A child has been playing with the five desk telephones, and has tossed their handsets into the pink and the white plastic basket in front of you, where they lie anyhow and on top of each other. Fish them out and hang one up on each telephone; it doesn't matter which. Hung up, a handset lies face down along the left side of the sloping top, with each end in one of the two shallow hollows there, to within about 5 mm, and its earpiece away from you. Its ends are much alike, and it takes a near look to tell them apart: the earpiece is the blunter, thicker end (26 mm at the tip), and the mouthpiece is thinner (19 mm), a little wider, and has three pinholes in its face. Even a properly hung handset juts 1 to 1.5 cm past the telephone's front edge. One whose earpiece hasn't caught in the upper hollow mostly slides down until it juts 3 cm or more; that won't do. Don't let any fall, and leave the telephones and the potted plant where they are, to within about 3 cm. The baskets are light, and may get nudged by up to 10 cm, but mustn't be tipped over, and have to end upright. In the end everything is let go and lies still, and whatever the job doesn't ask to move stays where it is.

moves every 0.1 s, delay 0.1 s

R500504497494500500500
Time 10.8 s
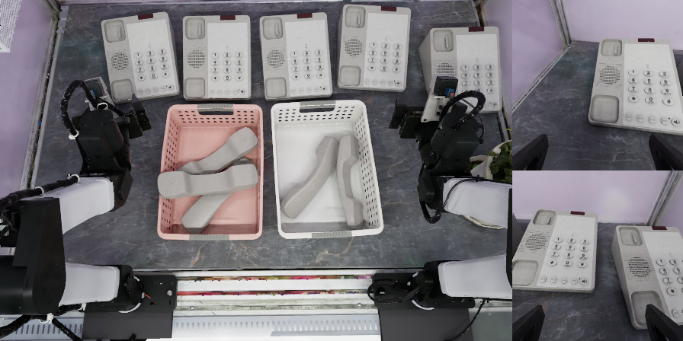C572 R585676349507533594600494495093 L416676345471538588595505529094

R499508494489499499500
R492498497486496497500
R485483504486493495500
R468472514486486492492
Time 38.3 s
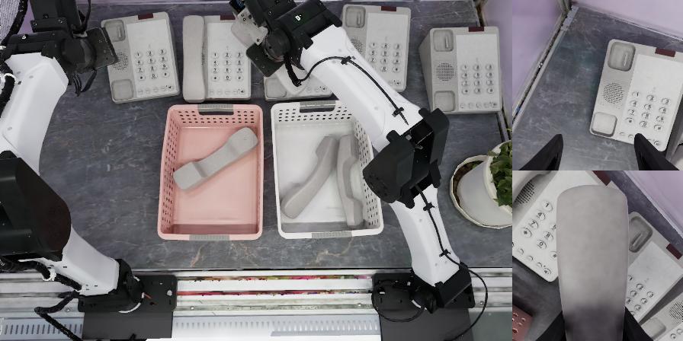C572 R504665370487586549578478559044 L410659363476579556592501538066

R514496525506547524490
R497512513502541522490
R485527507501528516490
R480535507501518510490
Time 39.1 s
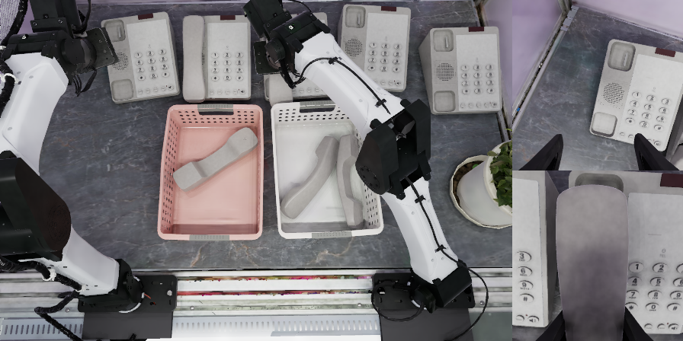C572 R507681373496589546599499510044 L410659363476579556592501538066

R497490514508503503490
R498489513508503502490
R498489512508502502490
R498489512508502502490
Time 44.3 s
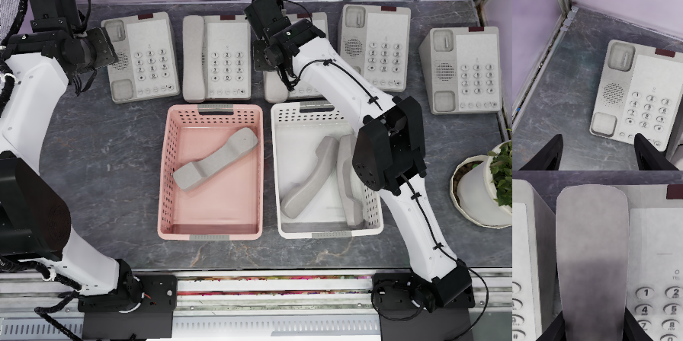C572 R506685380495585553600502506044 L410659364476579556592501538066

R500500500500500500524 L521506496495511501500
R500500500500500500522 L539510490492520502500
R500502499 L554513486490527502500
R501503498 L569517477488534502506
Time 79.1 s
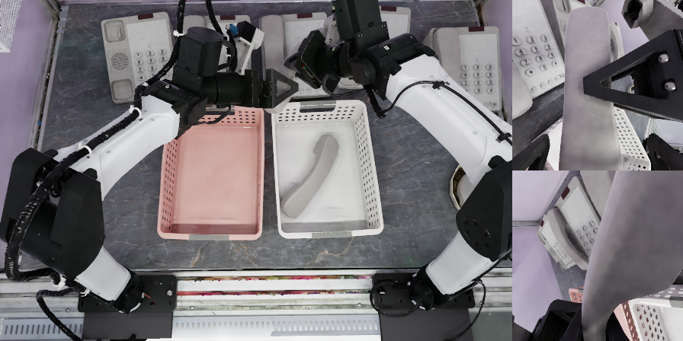C572 R512656354439569539564572472019 L510656342585545529553428455091

L495514493495502505500
L496513494495501504500
L497509496497501503500
L497506497498501502500
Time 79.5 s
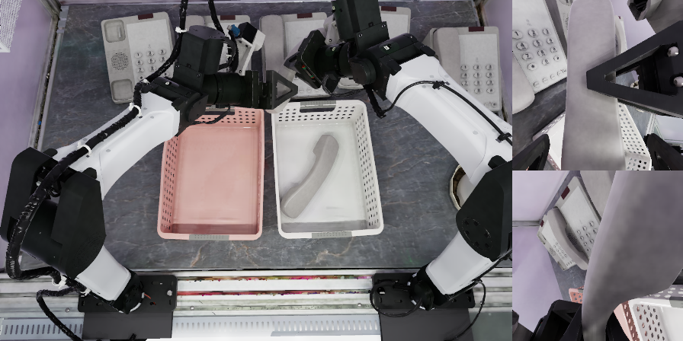C572 R512656354439569539564572472019 L509658341583548527555429456091

L498505498
L498503499
L499502499
hold
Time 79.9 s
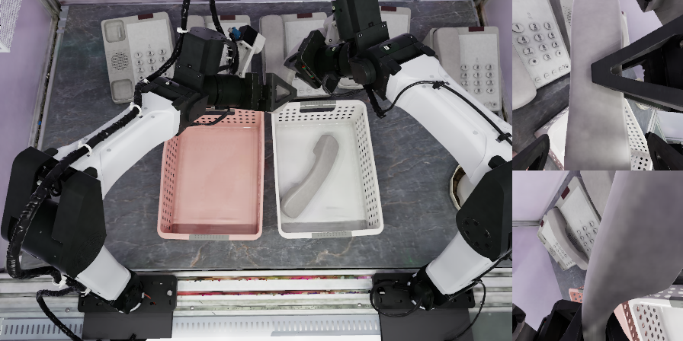C572 R512656354439569539564572472019 L509659341583550525556429457091

hold
hold
L501499499499500499460
L501499499499500499460
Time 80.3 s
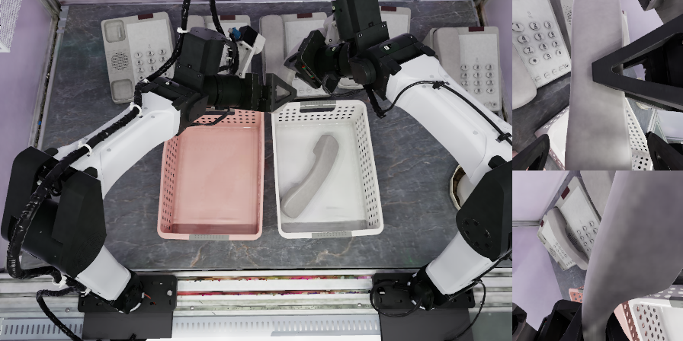C572 R512656354439569539564572472019 L509660340583550525556429457082

L500499500500500499460
L500500500499500499460
L501499499500500499460
L501499500500500499460
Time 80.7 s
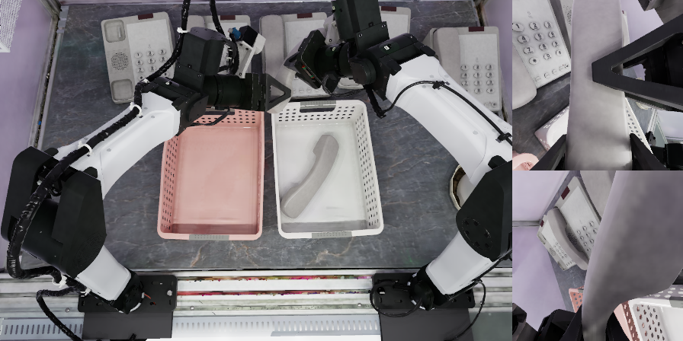C572 R512656354439569539564572472019 L509660340583550525556429457055

R500500500500500500526 L500499500
R500500500500500500526 L500499500
R500500500500500500522
R500503500
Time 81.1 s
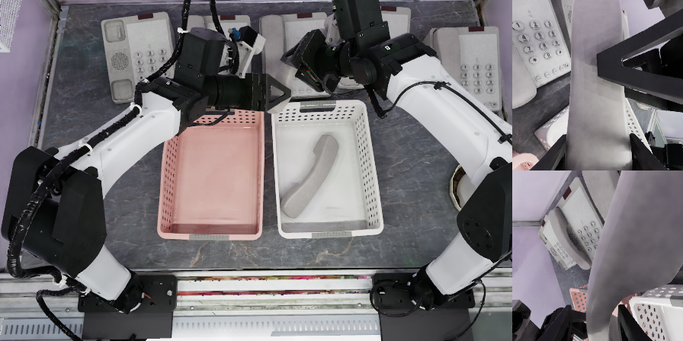C572 R512655354439569539563572472043 L509660340583550525556429458055

R500505500
R500505500
R509501495498503498500
R517497490497505496500
R521495473497511494500
R522496456497516492500 L500498500
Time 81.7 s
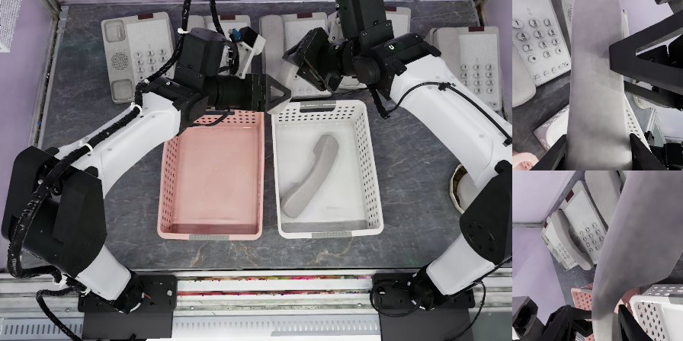C572 R514652353440568541563572472043 L509660340583550524556428458055

R524507441493521492500 L490494503503498502490
R522517435490525493500 L479490506505496505490
R526529436490527493506 L464490522513491509490
R531538438490530493506 L452491536520486512490
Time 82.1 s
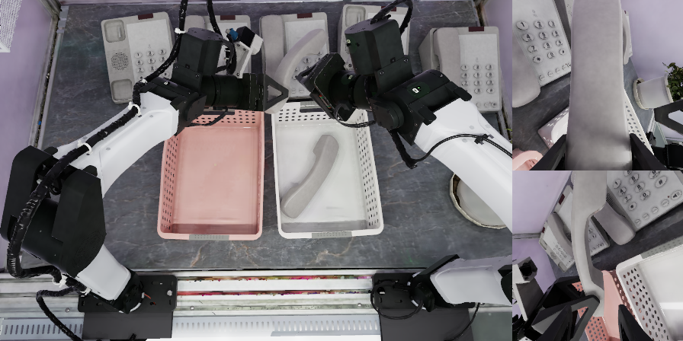C572 R519648336450571550561570461045 L506660342582551526557430458055

R534542438496527491509 L443500545525482516490
R535542438502523490506 L439509548528480518490
R537543440509516489509 L434513546527478521490
R537542445515511490506 L429511545527477522490
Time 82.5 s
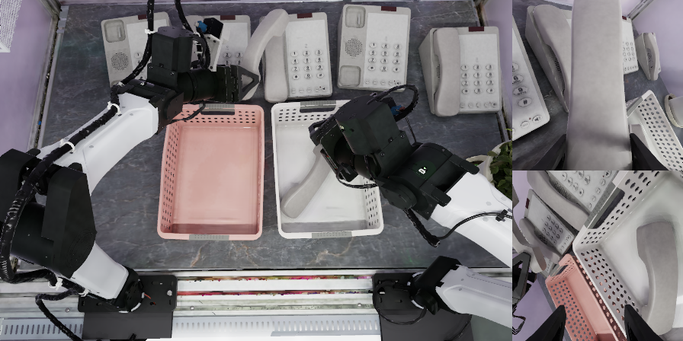C572 R526659313464575556557565449056 L490665352569555547572445458055

R535540457515508491510 L420505542525475523490
R532537467514506492507 L411501539523473523490
R526530481510506494500 L403499531518471523490
R522526487507505495500 L399496524515470524490
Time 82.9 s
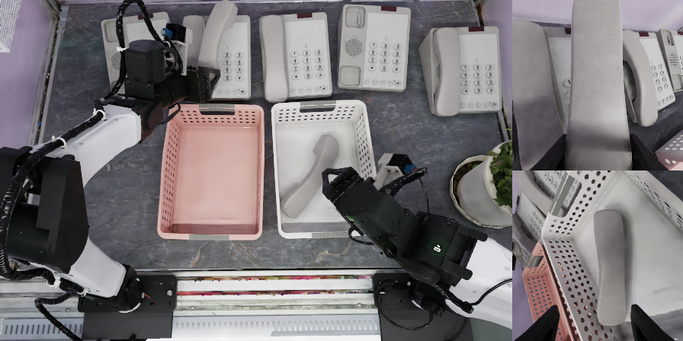C572 R534670296469569566560568458066 L466673362544557569590467470055

R517518495504505496500 L400496514511471523490
R513513499503504496500 L402496505509472522490
R510511500501504495500 L416497499507475519490
R509512500500503495500 L429498496506479517490
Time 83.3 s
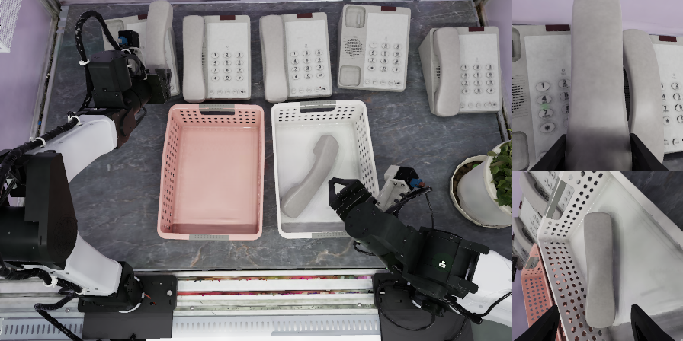C572 R537672294470565569559570460066 L436679364512559580599487495055

R509513499500503494500 L446497498506483514490
R508513498500502494500 L455496499506486513490
R507512498499502495500 L466501500504489510490
R506509499499501496500 L473509499501492508490
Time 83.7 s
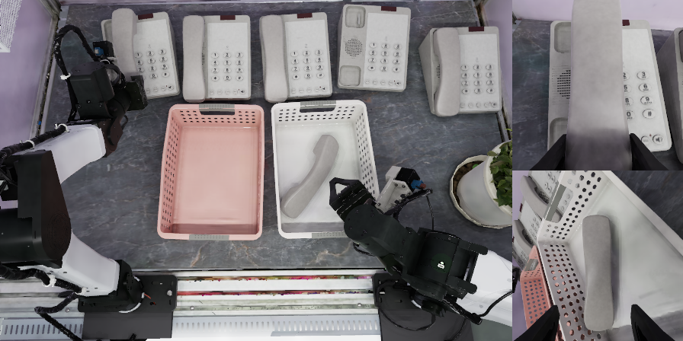C572 R538673294472565571560570460066 L421681362495558582600497509055

R504505500 L482510500500494506490
R503504499 L487508500499495505490
R502502500 L490502500500496504490
R502502500 L491497502501496504490
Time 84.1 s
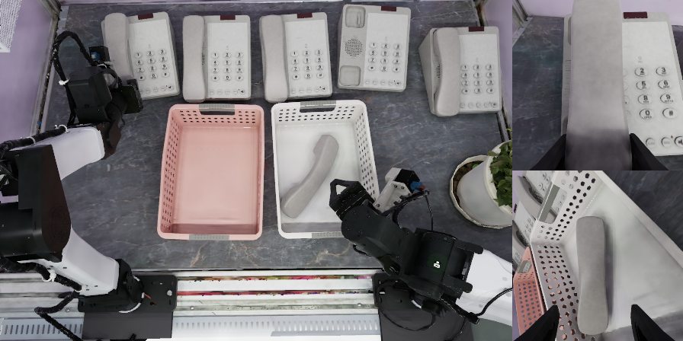C572 R539675294474566570561568459066 L418684362491558581599500512055

R502501499 L491497502501496504490
R501501499 L491497501501496504490
L492498501501497503490
L494498501501498502490
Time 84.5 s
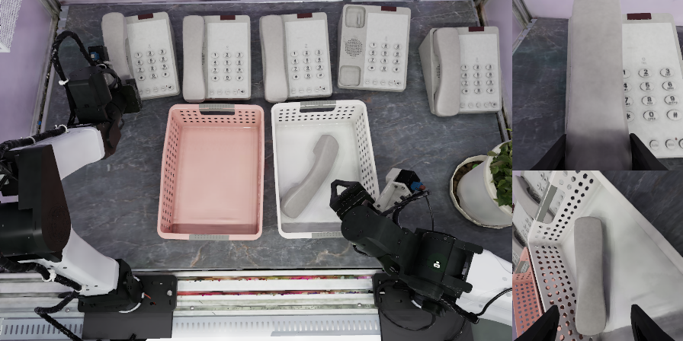C572 R539675294474567570562567459066 L417684362488557581599501513055

L497499501
hold
hold
hold
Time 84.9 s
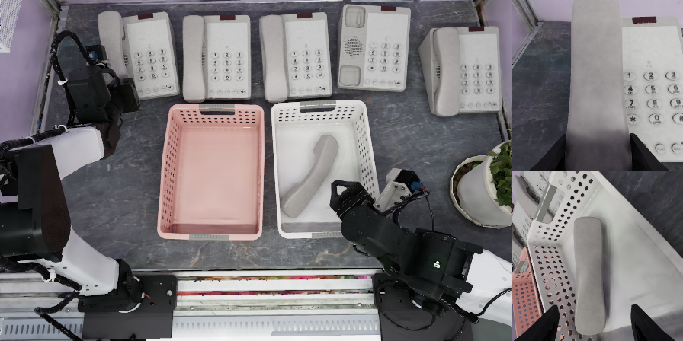C572 R539675294474567570562567459066 L415684362486556581599503515055

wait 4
L498502504502500500490
L495503508504501500490
L494508508503501500490
L494511506
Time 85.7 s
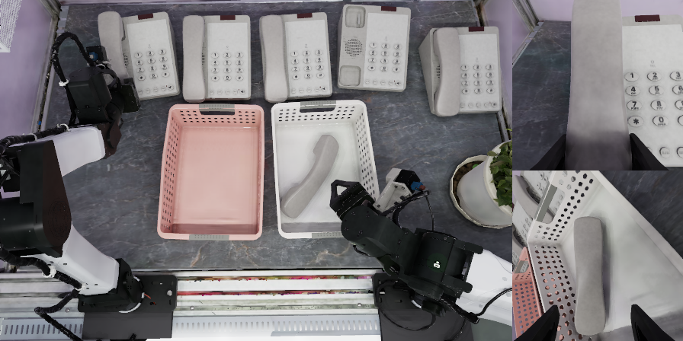C572 R539675294474567570562567459066 L414685363485556582599503516055

L498508505501501500490
L501506505
L502504504
L502503504
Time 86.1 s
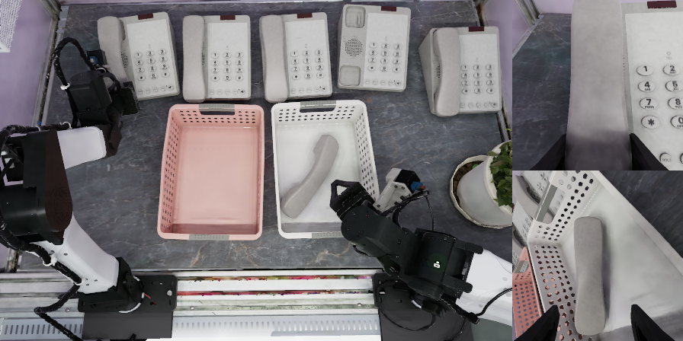C572 R539675294474567570562567459066 L412690364484556581599504516055

L502500503
L502499502
L502499502
L502499501
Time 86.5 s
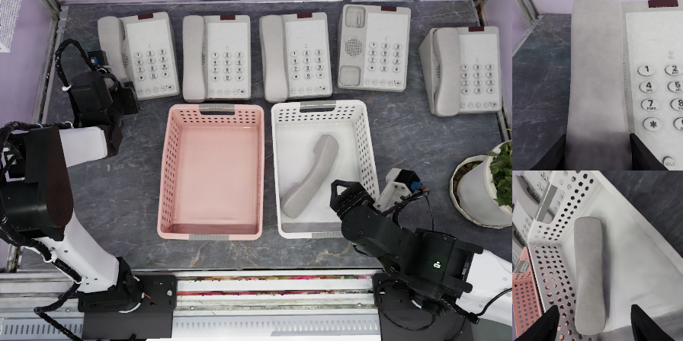C572 R539675294474567570562567459066 L412690364484556582599504516055

L502500501
L502499501
L502499501
hold
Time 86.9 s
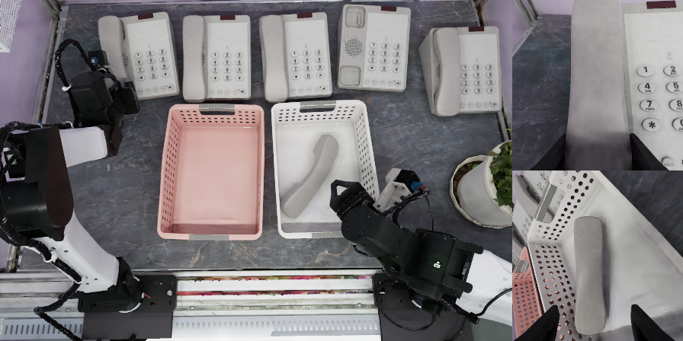C572 R539675294474567570562567459066 L413690364485555582599504516055

hold
hold
hold
hold
